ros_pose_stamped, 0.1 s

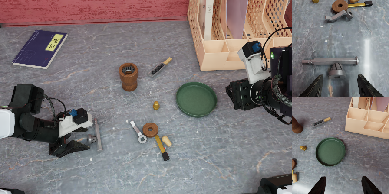R 267 -257 174, 67 18 -72, 26 -97 0, 56. L 209 164 37, 11 -71 -70, -99 -16 1, 57. Camera -117 4 714, 56 -3 -83, -5 -100 0
right_pose: {position: {x: 0.2670, y: -0.2570, z: 0.1740}, orientation: {x: -0.919, y: -0.120, z: -0.373, w: 0.048}}
right_gripper: {position: 0.0559}
left_pose: {position: {x: 0.2088, y: 0.1641, z: 0.0371}, orientation: {x: 0.704, y: -0.593, z: 0.293, w: 0.258}}
left_gripper: {position: 0.0567}

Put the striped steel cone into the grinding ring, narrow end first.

right_pose: {position: {x: 0.2671, y: -0.2571, z: 0.1740}, orientation: {x: -0.919, y: -0.120, z: -0.373, w: 0.047}}
right_gripper: {position: 0.0566}
left_pose: {position: {x: 0.2148, y: 0.1623, z: 0.0251}, orientation: {x: 0.712, y: -0.590, z: 0.291, w: 0.245}}
left_gripper: {position: 0.0554}
